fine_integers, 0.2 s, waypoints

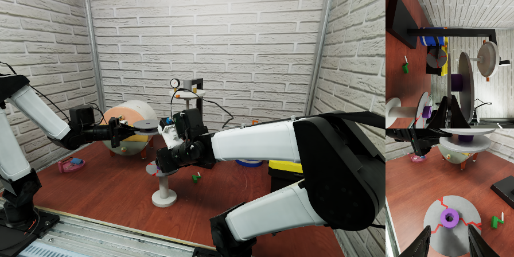R 190 -71 161, 54 68 -50, 79 -62 1, 49. L 307 92 202, 44 -90 -1, 1 0 100, 4. Camera -350 -300 462, 92 24 -32, 25 -97 0
19007,-7119,16139,-21537,-10556,-12492,4941,30715,9227,20178,15438,3704,3492,382

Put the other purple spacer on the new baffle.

18878,-7134,15990,-21495,-10633,-12471,4982,30714,9227,20169,15449,3721,3475,0
